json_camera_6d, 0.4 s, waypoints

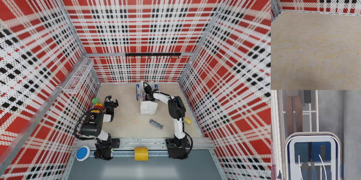R 160 106 996, 4 30 95, 100 5 -6, 52. L -259 117 932, -19 -50 84, 98 -13 15, 91. Camera 895, -1 -64 -77
{"right": {"position": [0.160, 0.106, 0.996], "rotation": [0.070, -0.952, 0.297, 0.997, 0.054, -0.061], "gripper": 0.052}, "left": {"position": [-0.259, 0.117, 0.932], "rotation": [-0.040, -0.854, -0.519, 0.980, -0.134, 0.146], "gripper": 0.091}}

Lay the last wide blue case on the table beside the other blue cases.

{"right": {"position": [0.157, 0.092, 0.978], "rotation": [0.069, -0.952, 0.298, 0.997, 0.053, -0.062], "gripper": 0.041}, "left": {"position": [-0.259, 0.117, 0.932], "rotation": [-0.040, -0.853, -0.520, 0.980, -0.135, 0.146], "gripper": 0.091}}
